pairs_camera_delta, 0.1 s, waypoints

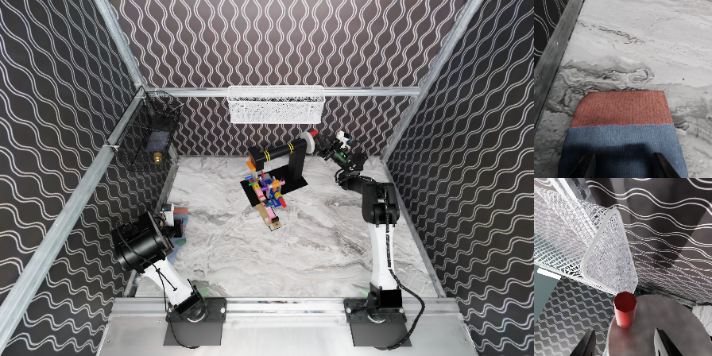R 232 -170 977, -72 -69 11, -16 31 94, 44. L -402 188 984, -2 -31 95, 100 -2 2, 44. Camera 900, 0 -63 -78

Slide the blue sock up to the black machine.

R: position x=+0 y=+0 z=+0 rotation rx=+0.2 ry=+0.0 rz=+0.2 grip=-1 | L: position x=-2 y=-9 z=+3 rotation rx=+0.7 ry=-0.1 rz=+0.8 grip=+1
